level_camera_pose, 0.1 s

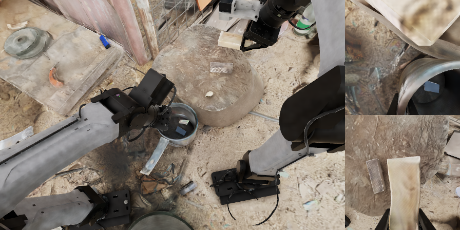R 178 390 376, -22 95 20, 39 -10 91, 37. L -67 537 229, 16 92 35, 96 -6 -28, 11. Camera 643, -5 92 40, 100 5 0
R544597344478595520539490591037 L483634307516592535596494472011

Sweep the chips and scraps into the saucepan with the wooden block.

R545604344474596509537502593000 L484633306515591539596496473000
